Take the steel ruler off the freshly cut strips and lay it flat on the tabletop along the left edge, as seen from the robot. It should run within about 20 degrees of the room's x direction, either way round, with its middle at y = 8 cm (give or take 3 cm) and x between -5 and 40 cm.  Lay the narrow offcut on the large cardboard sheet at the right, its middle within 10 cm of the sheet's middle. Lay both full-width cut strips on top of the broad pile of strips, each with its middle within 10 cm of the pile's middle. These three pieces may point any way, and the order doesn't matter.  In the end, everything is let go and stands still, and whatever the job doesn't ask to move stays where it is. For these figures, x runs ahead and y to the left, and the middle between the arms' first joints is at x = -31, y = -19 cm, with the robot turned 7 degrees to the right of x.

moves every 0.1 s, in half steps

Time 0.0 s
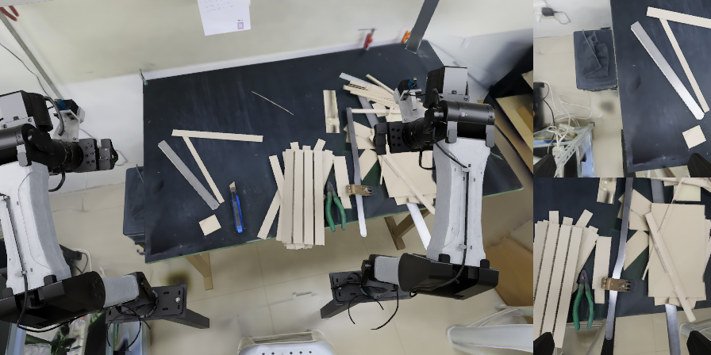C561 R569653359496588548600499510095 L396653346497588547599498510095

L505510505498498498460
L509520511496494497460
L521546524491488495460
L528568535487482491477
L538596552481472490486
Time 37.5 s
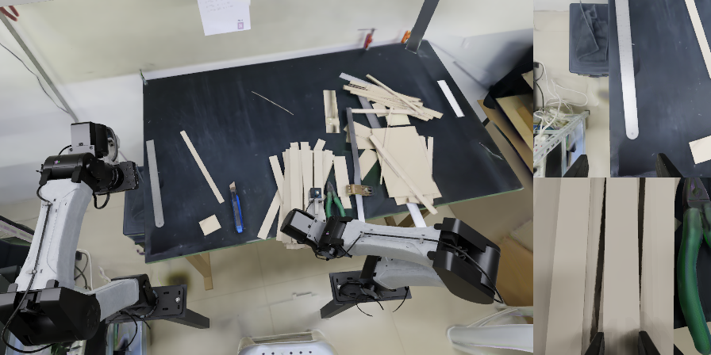C561 R526720333499582557600501501026 L404679346492592539598500519049

R515502508509504493500
R517502508509504493500
R517502510509504491500
R515502508509502493500
R509500509507502495500
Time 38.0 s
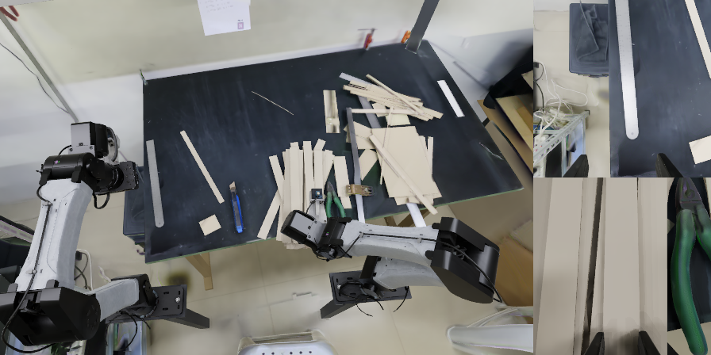C561 R528720333501581559600499499026 L404679346492592539598500519049

R505498505506502497500
R500496504
hold
hold
hold
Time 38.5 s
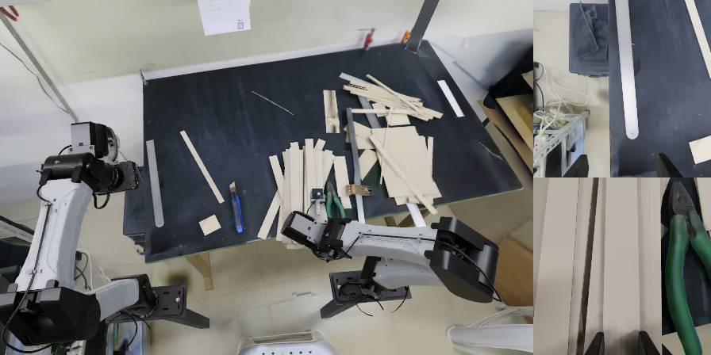C561 R529720334503580560600498499026 L404679346492592539598500519049

hold
R498498500500500500514
R498496500500500500508
R498482500
R498468500
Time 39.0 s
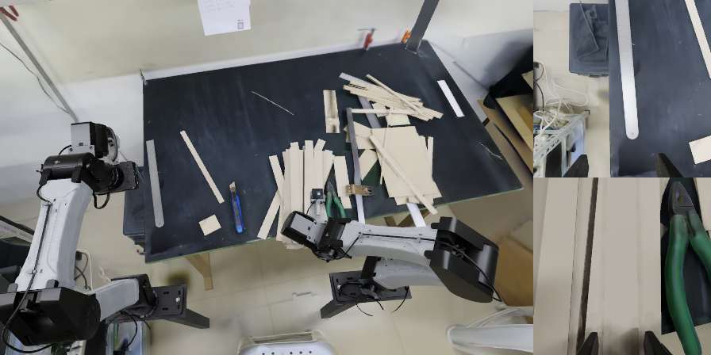C561 R529720334503580560600497499034 L404679346492592539598500519049

R485436506498496500500
R473412509498494500500
R429426527490484497500
R398456536483476492500
R370490544474468487500
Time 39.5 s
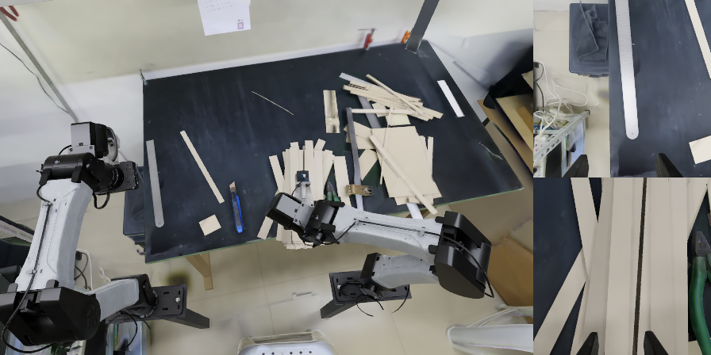C561 R514705340498580560600499504034 L404679346492592539598500519049

R358510545470464487500
R350504546471460495500
R345498549474460499500
R346502546473460497500
R350508544471460495500
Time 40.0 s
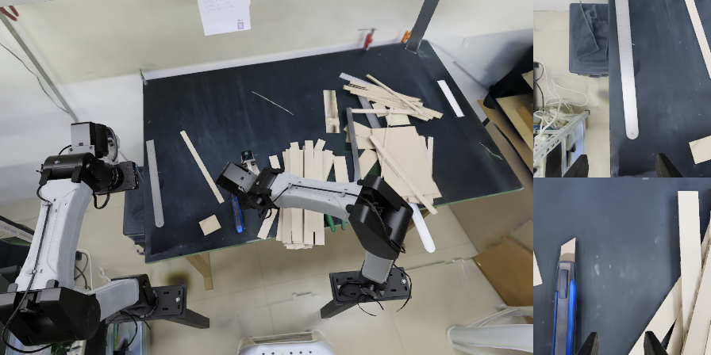C561 R482706352491587548597496525034 L404679346492592539598500519049

R356510543471460493500
R362512543469460492500
R379530535469462490500
R396550526468462488500
R446570504472472487500
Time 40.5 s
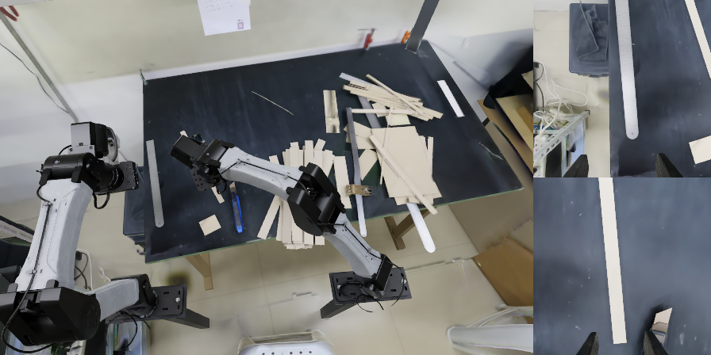C561 R451709364483592536590499544034 L404679346492592539598500519049

R481578492478480488500
R508564483483488490500
R505546491488492497500
R503536494490494499500
R502530496492496499500
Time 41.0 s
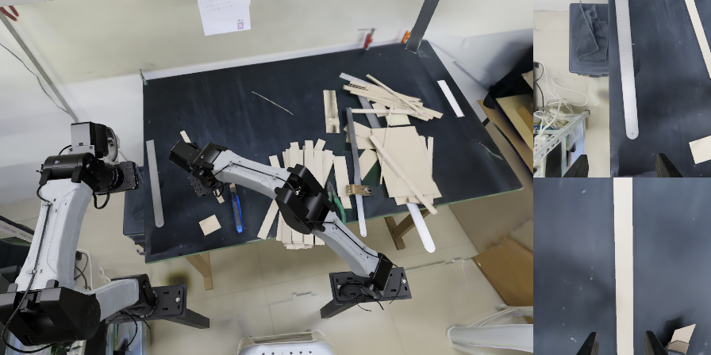C561 R451717363486594530587497549034 L404679346492592539598500519049

R500520498492496501500
R500518498492496501500
R500518498492496501500
R500518500492496501500
R500518500494498501500
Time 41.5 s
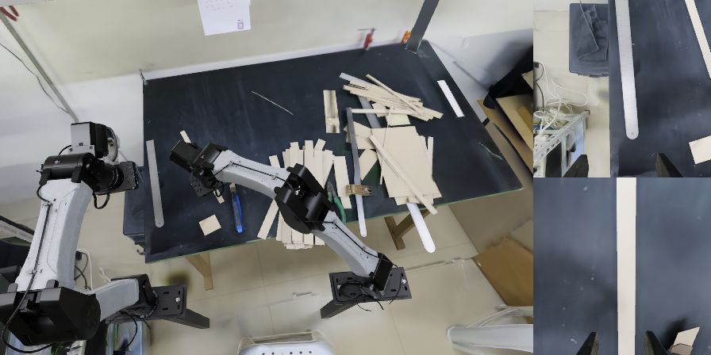C561 R450719363485595528587498550034 L404679346492592539598500519049

R502514500
R500506498
hold
hold
hold
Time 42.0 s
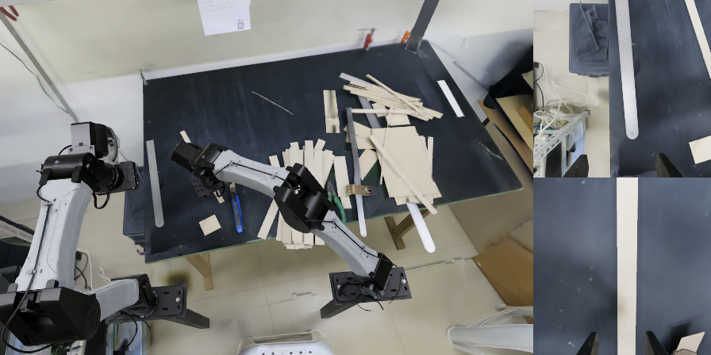C561 R450720363485595527586500550034 L404679346492592539598500519049

hold
R504512502
R506524503
R508532503
R503526506
R497516508
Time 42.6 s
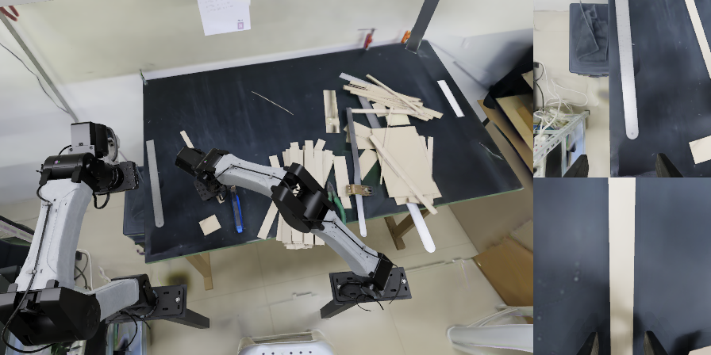C561 R452726362487596526586498550034 L404679346492592539598500519049

R495512509
R497510506
R499508506
R500506504
R502506504
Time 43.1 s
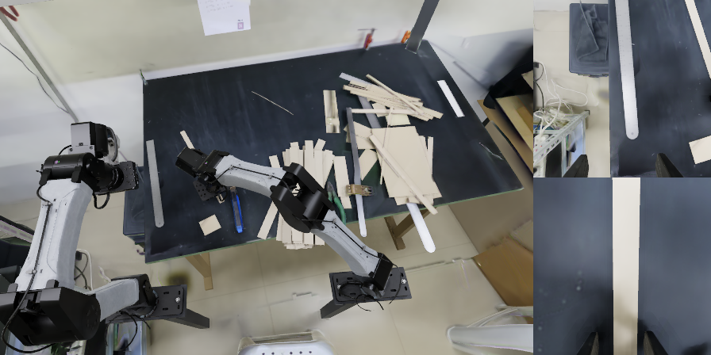C561 R451727363485595527586500550034 L404679346492592539598500519049

R504506502
R504506502
R504506502
R506506501
R506506501
R506506501
R506506501
R506506501
R506506499
R506506501
R506506499
R506506501500500498479
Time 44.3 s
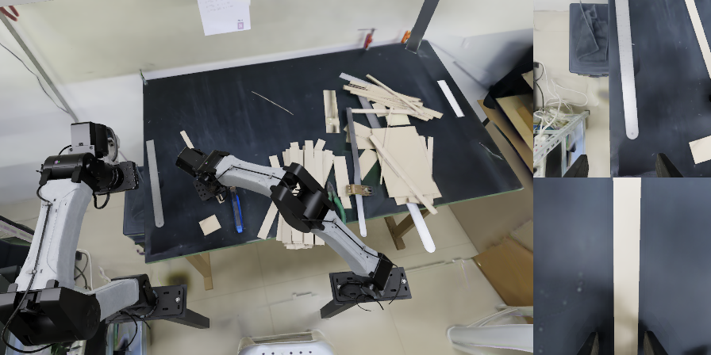C561 R451727363484595527586500550034 L404679346492592539598500519049

R506506501500500498479
R510506501499502494489
R514506500499502494500
R512506501499502494500
R512506501499502494500
R512494499499502494500
R512482501499502494500
R510454501
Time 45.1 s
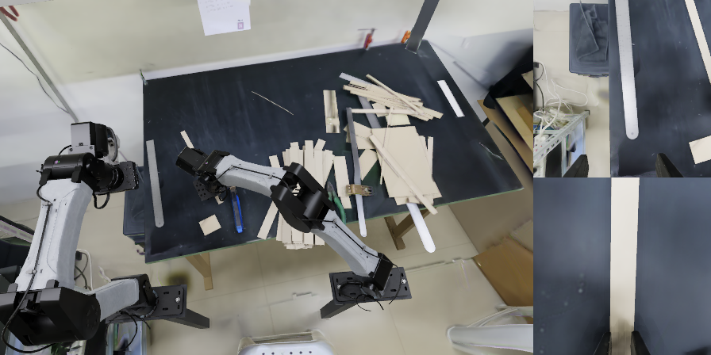C561 R452727363485595527586500550016 L404679346492592539598500519049

R504428502
R492410501
R484402498503498506500
R485416496503498506500
R487432493501498506500
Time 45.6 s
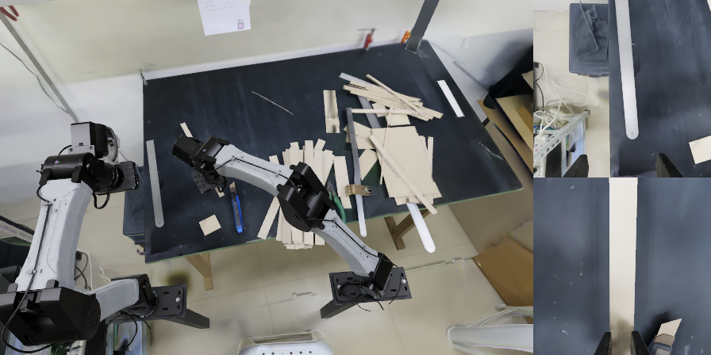C561 R453715364488596526587497549016 L404679346492592539598500519049

R487452493501498506500
R483466496503498506500
R481474496503498508500
R478476499503498510500
R476472501505498511500
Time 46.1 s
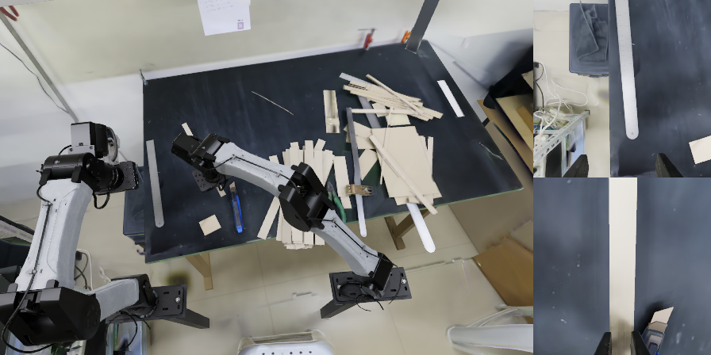C561 R455713363490596525587496550016 L404679346492592539598500519049

R476472501505498511500
R476472501505498511500
R478474503505500511500
R482478502503500510500
R488482499503498506500
R490484497
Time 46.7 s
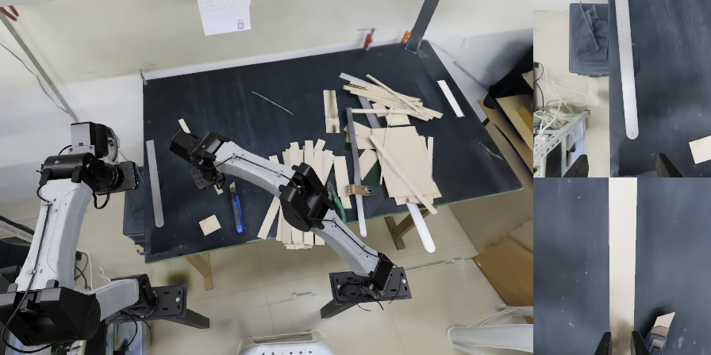C561 R452711364487595527587498549016 L404679346492592539598500519049

R493490495
R497494494
R500496496
R502496498
R502496500
R502496500
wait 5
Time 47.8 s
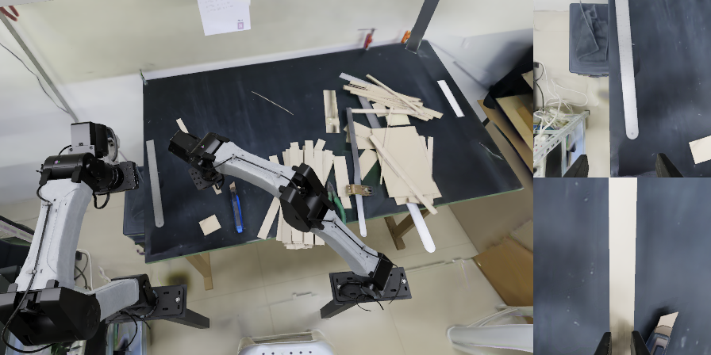C561 R452711364486595527587499550016 L404679346492592539598500519049

hold
hold
hold
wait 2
R516500498498502500500
R528498499
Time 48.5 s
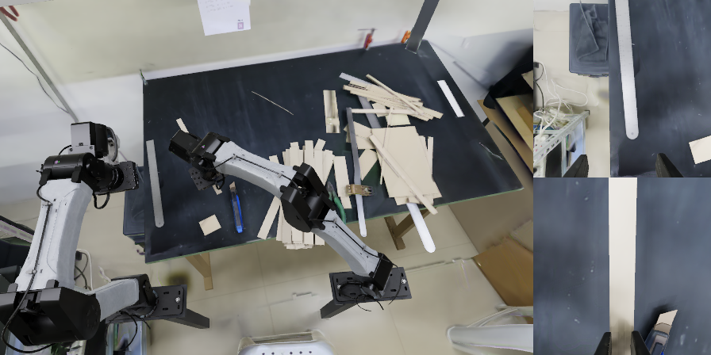C561 R453710363486596526587499550016 L404679346492592539598500519049

R560492499498504500500
R581484504500506502500
R614478511502510504500
R631474515503512506500
R641478513505512505500
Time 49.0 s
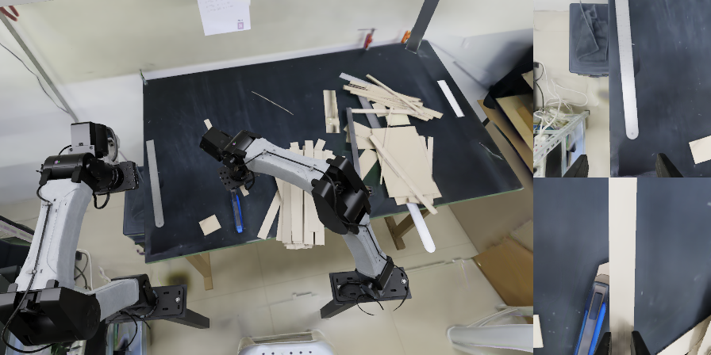C561 R476706361490596525589498545016 L404679346492592539598500519049

R641484513505510505500
R640496509503508506500
R640504508502508504500
R642510507502506504500
R642512507502506502500
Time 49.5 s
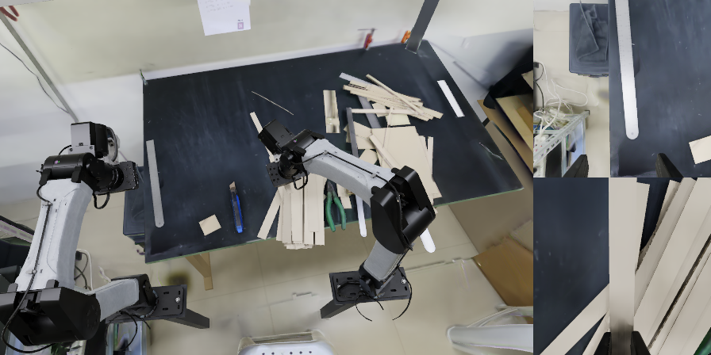C561 R509703361490596527593499536016 L404679346492592539598500519049

R644512505502504502500
R644512505502504502500
R645514501500502500500
R645514501500500500500
R645516499498498500500
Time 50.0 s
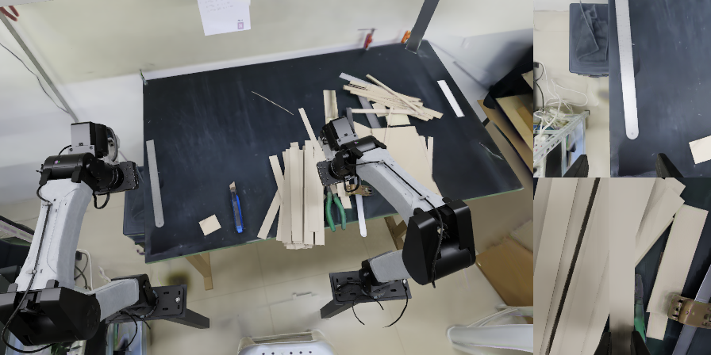C561 R543702361493595530597499525016 L404679346492592539598500519049

R645518497498498500500
R644518495498496500500
R642518493496494500500
R642518491496494502500
R640518491494492503500
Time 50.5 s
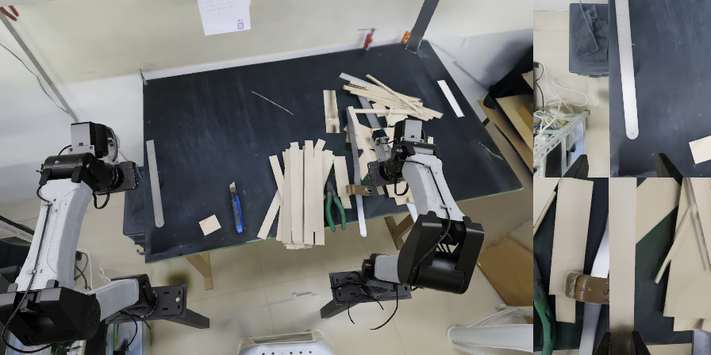C561 R574703361497595531599498516016 L404679346492592539598500519049

R638520496495492505500
R639516502497492504500
R641516503498492504500
R641516503498492504500
R627536503499494506500
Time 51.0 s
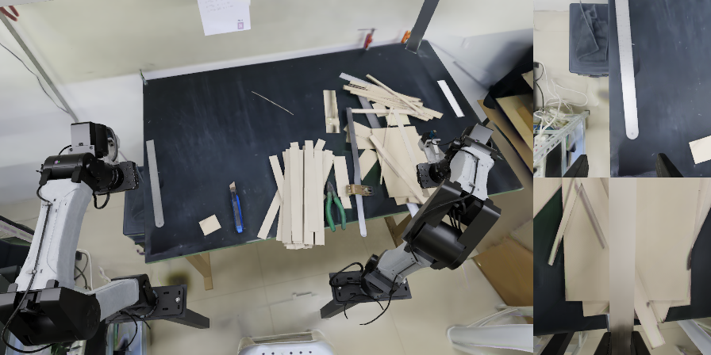C561 R610704359500595530600497509016 L404679346492592539598500519049

R611556503499494506500
R571574504499494508500
R543580509501492506500
R520570514502492504500
R506564513504494503500
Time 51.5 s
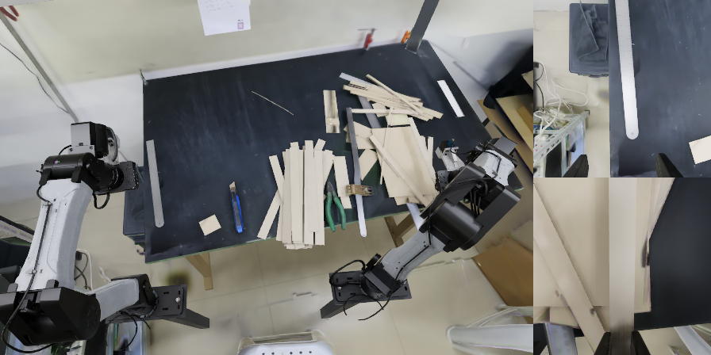C561 R623713358499596529599498510016 L404679346492592539598500519049

R497560506501496506500
R495556505501498508500
R495550505499498508500
R492546503499498508500
R490540501499498510500
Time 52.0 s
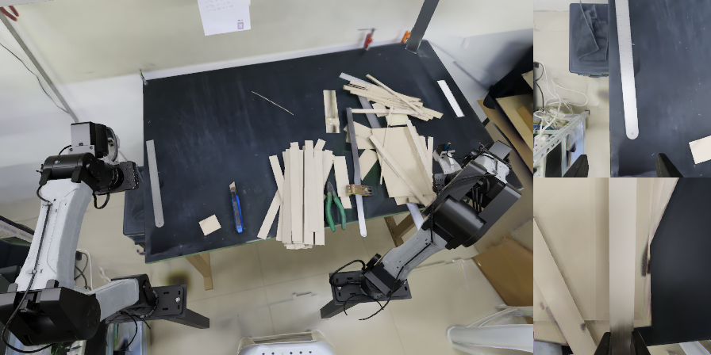C561 R624719359500595530599496512016 L404679346492592539598500519049

R490536499499498510500
R488534499497500510500
R488532497497500510500
R487534495497500510500
R487534495497500510500
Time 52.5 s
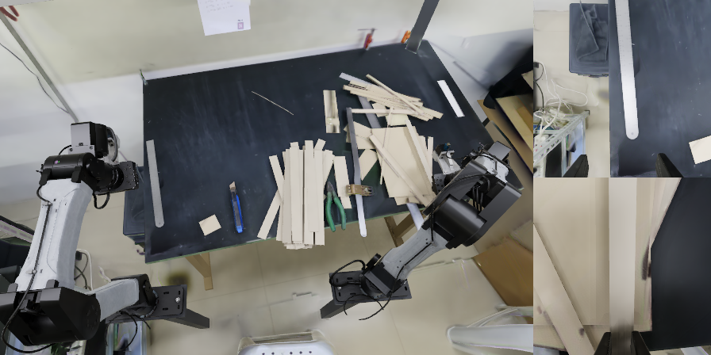C561 R624720360499595531599497512016 L404679346492592539598500519049

R487528495497500510500
R494514499499500506500
hold
hold
hold
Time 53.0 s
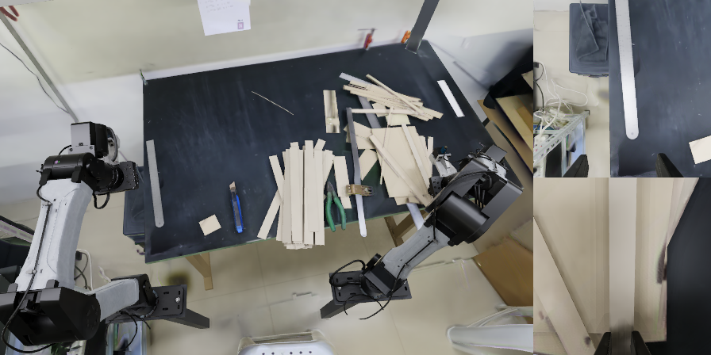C561 R622723359496595530599501512016 L404679346492592539598500519049

hold
R502498500500500500520
R502496500500500500520
R500484500500500500512
R500474500
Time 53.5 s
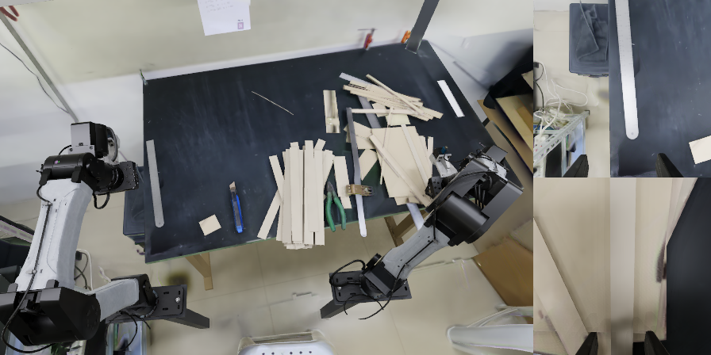C561 R622723359495595530599501512035 L404679346492592539598500519049

R500446500
R502418502
R502400502
R500392498
R493410493
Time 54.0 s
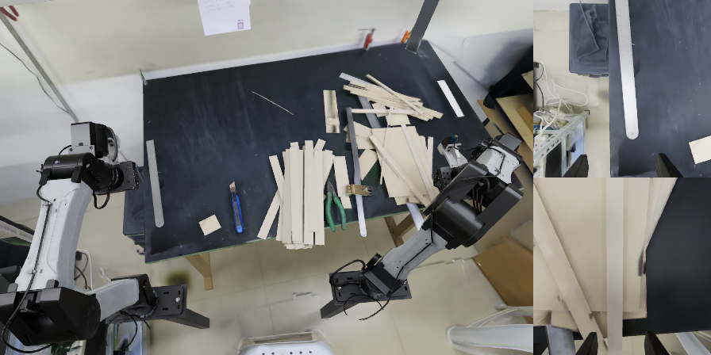C561 R624712361496595531599500512035 L404679346492592539598500519049

R489428489
R486456488
R489470489
R493476493
R496476497
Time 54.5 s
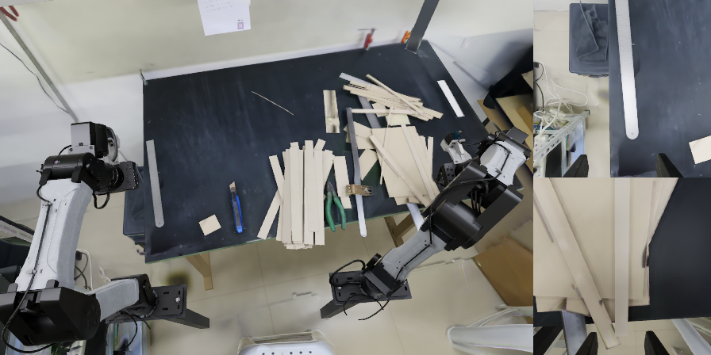C561 R623706359494596528599503512035 L404679346492592539598500519049

R498476498
R500474500
R502478502
R502484502
R500494500
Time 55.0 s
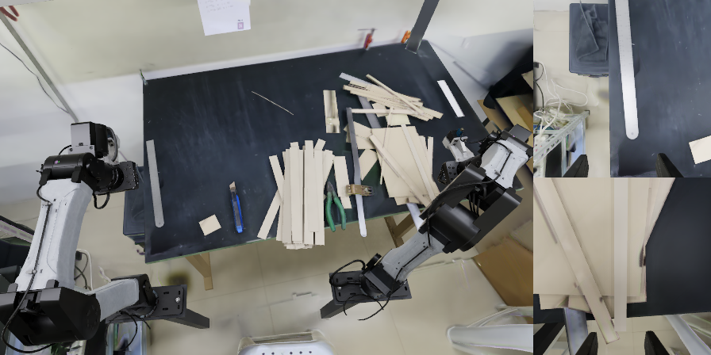C561 R623702359496595530599501512035 L404679346492592539598500519049

hold
hold
hold
hold
hold
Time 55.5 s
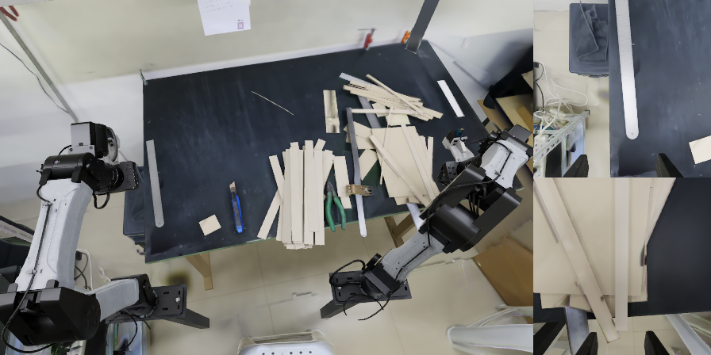C561 R622702359495595530599501512035 L404679346492592539598500519049

hold
hold
hold
hold
hold
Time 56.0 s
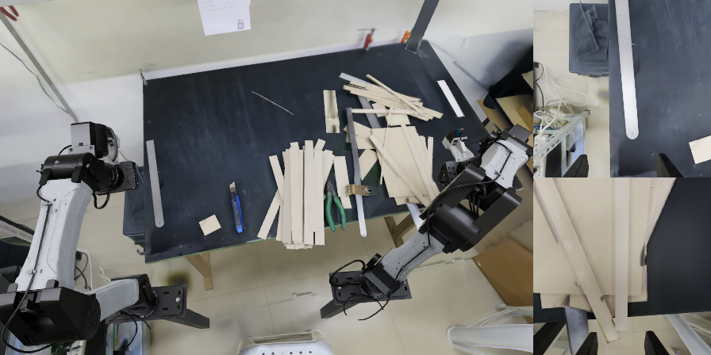C561 R622702359495595530599501512035 L404679346492592539598500519050

hold
hold
hold
hold
hold
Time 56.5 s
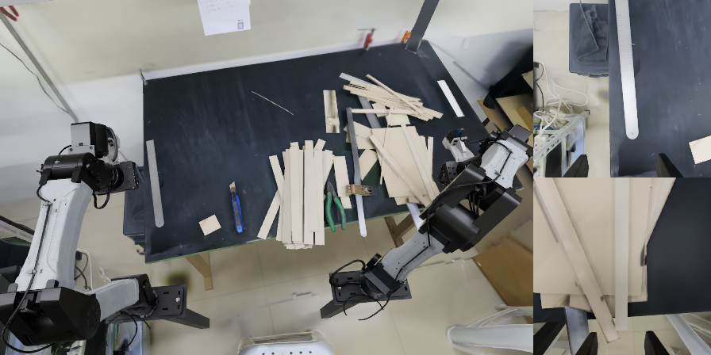C561 R622702359495595530599501512035 L404679346492592539598500519050

done
